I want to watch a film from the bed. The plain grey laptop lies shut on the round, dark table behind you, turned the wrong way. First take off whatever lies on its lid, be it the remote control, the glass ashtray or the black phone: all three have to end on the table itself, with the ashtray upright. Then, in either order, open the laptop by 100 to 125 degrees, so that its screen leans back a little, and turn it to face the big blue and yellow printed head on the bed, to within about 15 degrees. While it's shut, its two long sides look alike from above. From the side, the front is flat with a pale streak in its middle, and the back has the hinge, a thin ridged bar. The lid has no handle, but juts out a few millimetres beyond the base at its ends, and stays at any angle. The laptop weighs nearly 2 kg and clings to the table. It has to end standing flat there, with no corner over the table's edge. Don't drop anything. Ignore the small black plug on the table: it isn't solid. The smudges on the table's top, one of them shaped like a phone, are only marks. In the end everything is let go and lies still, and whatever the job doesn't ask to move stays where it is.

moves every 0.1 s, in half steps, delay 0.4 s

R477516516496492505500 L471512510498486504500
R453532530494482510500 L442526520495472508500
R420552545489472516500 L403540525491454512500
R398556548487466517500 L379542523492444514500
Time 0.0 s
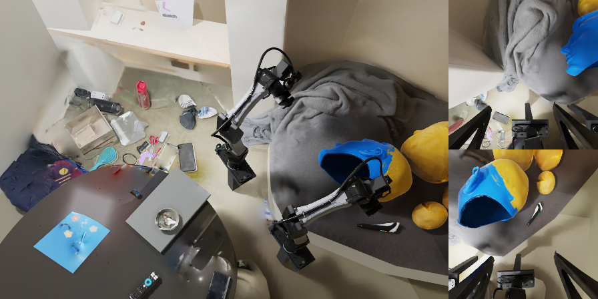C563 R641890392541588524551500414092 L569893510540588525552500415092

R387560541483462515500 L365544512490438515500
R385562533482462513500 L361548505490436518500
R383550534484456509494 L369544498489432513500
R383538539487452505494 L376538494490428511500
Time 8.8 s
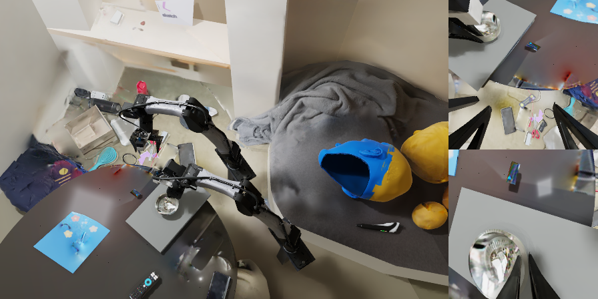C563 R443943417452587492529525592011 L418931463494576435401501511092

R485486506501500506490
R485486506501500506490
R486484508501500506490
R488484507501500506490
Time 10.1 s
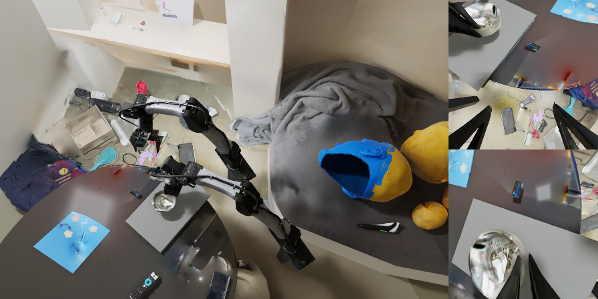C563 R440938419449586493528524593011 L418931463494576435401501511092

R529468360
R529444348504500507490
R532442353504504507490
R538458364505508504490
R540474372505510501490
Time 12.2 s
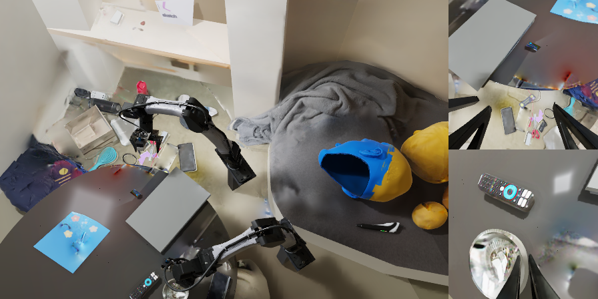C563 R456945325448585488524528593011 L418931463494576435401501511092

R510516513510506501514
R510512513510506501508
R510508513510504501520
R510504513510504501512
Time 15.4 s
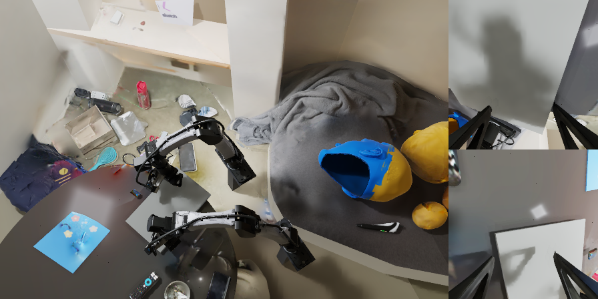C563 R436945369459591500432469567090 L446949436522596482424528559092

R508512505
R508510505
R506510503
R506510503
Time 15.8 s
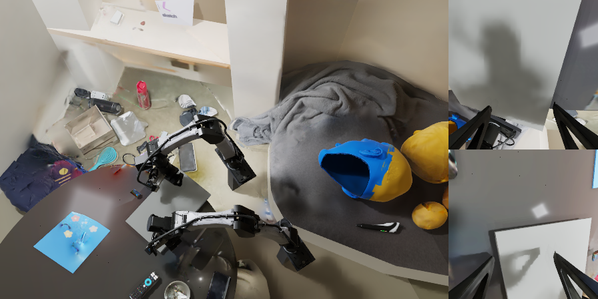C563 R436947370461592500431471566090 L447947436519597482424526560092

R505508501
R503504501
hold
hold
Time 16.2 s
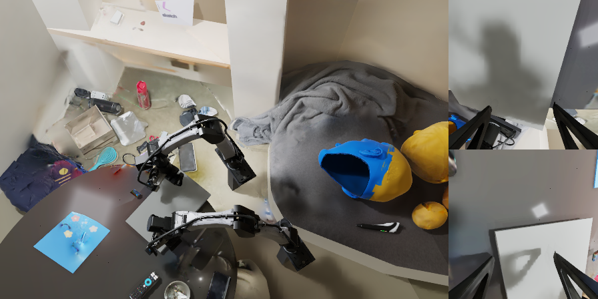C563 R437948370462592501430471565090 L447947436518597483424525560092

R495502503 L504500495
R491504508 L508502493
R485502514 L514502489500500496500
R474492520502500503500 L519504484
R469484530505504509500 L529504478496500489500
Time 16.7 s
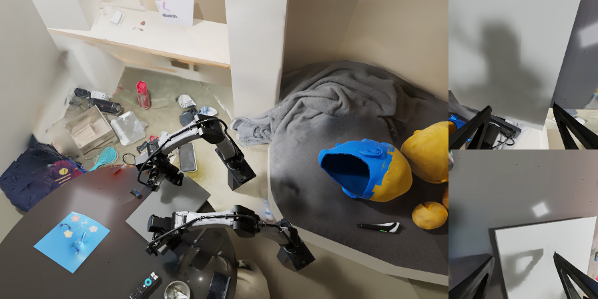C563 R437948370463593501430471565090 L447948436518597483424525560092

R466476536508506514500 L540504474490500483500
R463460547509514520500 L550500466485504479500
R453444562512522528500 L565496457482506473500
R441430577510536536500 L574492449481518472500
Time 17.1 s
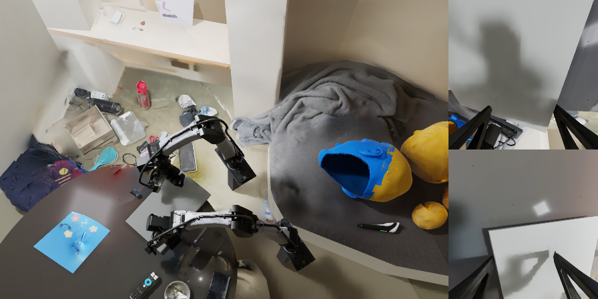C563 R436950372464593502430472566090 L448948435519597483424525560092

R432414589508550542500 L583488440478526471500
R434410604505564544500 L586484429477536472500
R433406618502572547500 L587482419473542474500
R437406633503580549500 L582478410470548476500
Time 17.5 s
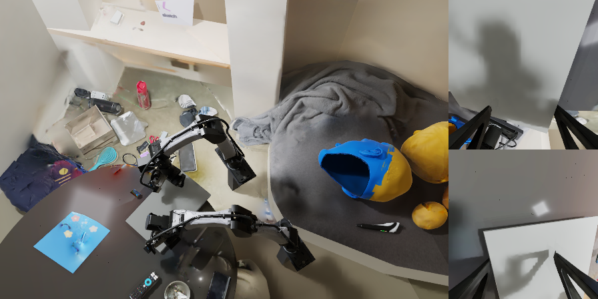C563 R433950373461592503432469567091 L450948436518597484426524563093

R444406645505586548500 L576474404467550475500
R452408656506588545500 L570470398462550476500
R458408664509590546500 L566466396462550476500
R467408668512586544500 L557464397461546477500
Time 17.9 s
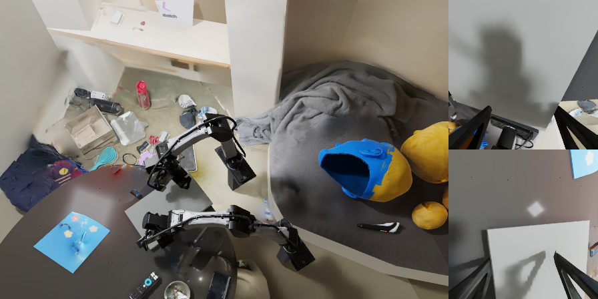C563 R427949376454588507448467579091 L457948434517597483438524575093

R474406673515586542500 L550460396459540478500
R484416654513572534500 L537464409461532481500
R489424634513562530500 L525466420466524485500
R494444585509540520500 L508476447474516492500
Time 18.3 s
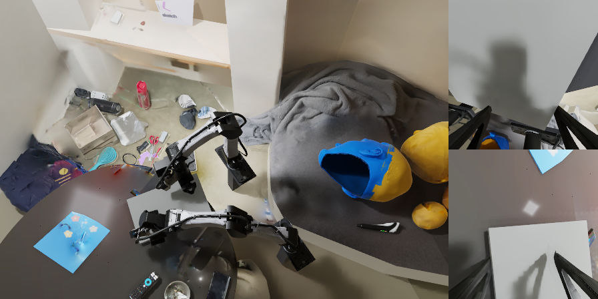C563 R421949381448584515475468591091 L465948429514597479461525589093

R495466542504524511500 L498486469485510497500
R495478512502516508500 L493490488491504501500
R497488483499508503500 L488492507497502502500
R497482476499506503500 L487486513
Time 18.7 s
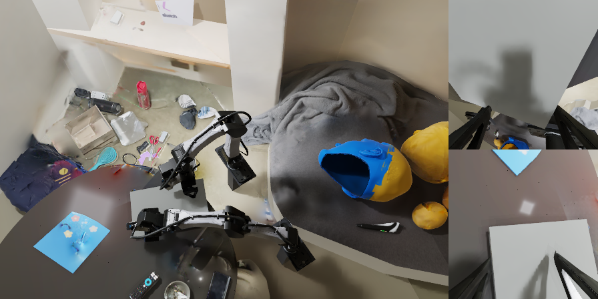C563 R418949385446581521494471595091 L468948425512596475479527594093

R498476473500504504500 L487482517
R494472474501504506500 L489480513
R494468474501502506500 L490478506
R493468476499502505500 L489478497496496505500
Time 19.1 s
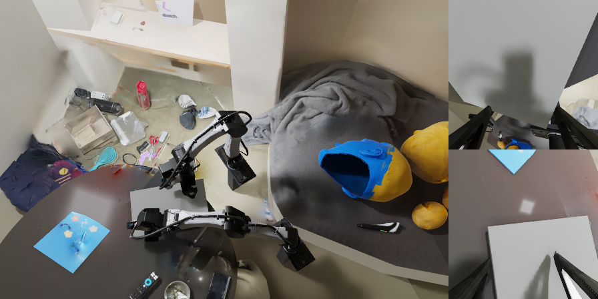C563 R418950385447582522497472596091 L467947425510596474482527595093

R491468480500500507500 L488482495496498505500
R486468480499500510500 L488484495
R487472482499500510500 L490486494
R487472482499500510500 L490488494
